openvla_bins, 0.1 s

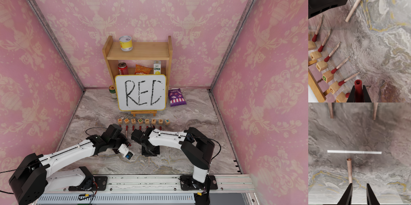R -16 317 822, 4 64 77, 100 -5 -1, 22. L -161 257 832, 47 29 83, -57 82 4, 11. Camera 874, -1 -63 -78

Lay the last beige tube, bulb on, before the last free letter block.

127 131 128 128 128 129 62 130 123 129 134 138 128 23
